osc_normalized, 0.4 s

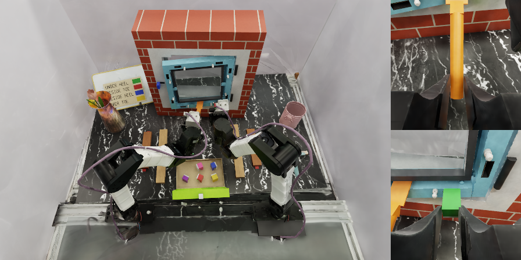R 433 -78 142, 100 3 -2, 3 -100 4, 24. L 350 27 99, 92 -19 -35, -19 -98 3, 17. Camera -179 -1 964, 52 3 -85, -1 -100 -4

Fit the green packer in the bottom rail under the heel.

[-0.001, -0.001, 0.002, 0.000, 0.000, 0.000, 1.00, 0.000, 0.000, 0.000, 0.000, 0.000, 0.000, 1.00]
